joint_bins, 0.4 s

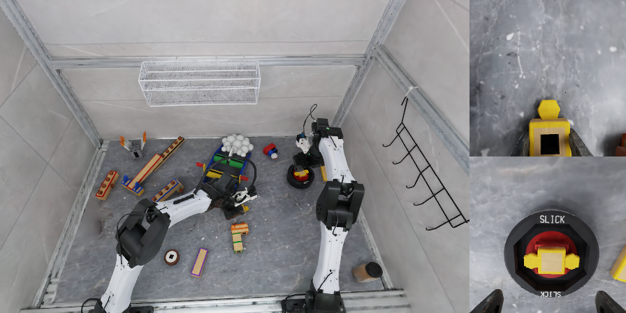R joints -8 135 130 -75 -4 -22, 494 -366 99, 17 5 -98, 24 -97 0, 77. L joints -43 128 92 -26 17 25, 354 -90 20, 14 -52 -84, -95 -30 3, 31. Camera -67 -30 912, 61 -4 -79, -5 -100 2

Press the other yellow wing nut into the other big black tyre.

131 118 109 143 115 121 221 137 110 114 141 146 99 0
